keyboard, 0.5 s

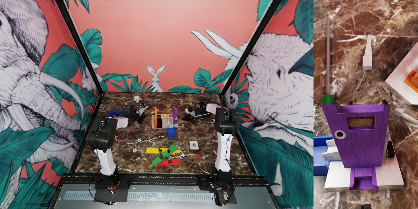R 219 831 546, -91 40 -3, -2 4 100, 0. L -81 809 572, 57 57 59, 72 1 -70, 27. Camera 874, 1 77 64, 100 -1 0

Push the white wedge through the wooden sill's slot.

L> d25 f27 w29 l1
